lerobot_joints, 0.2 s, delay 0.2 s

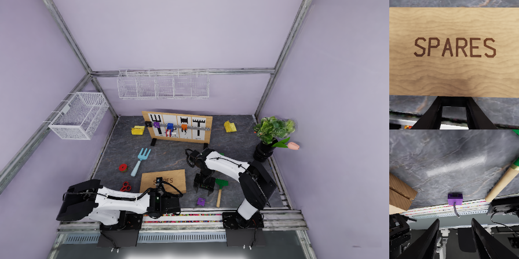R joints 44 94 62 -72 -21 56, 117 -104 77, -41 12 -90, -27 -96 0, 54. L joints -82 84 39 -44 -31 -89, 111 108 30, 50 6 -86, 11 -99 0, 36. Camera -120 -66 886, 63 0 -77, -1 -100 -1
{"right_j1.pos": 44.3, "right_j2.pos": 93.5, "right_j3.pos": 61.6, "right_j4.pos": -71.6, "right_j5.pos": -21.1, "right_j6.pos": 56.4, "right_grip.pos": 59, "left_j1.pos": -82.3, "left_j2.pos": 83.7, "left_j3.pos": 38.6, "left_j4.pos": -44.0, "left_j5.pos": -31.0, "left_j6.pos": -88.7, "left_grip.pos": 39}

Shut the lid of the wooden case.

{"right_j1.pos": 44.3, "right_j2.pos": 93.5, "right_j3.pos": 61.6, "right_j4.pos": -71.6, "right_j5.pos": -21.1, "right_j6.pos": 56.4, "right_grip.pos": 59, "left_j1.pos": -82.5, "left_j2.pos": 83.5, "left_j3.pos": 37.4, "left_j4.pos": -43.4, "left_j5.pos": -30.5, "left_j6.pos": -89.5, "left_grip.pos": 37}
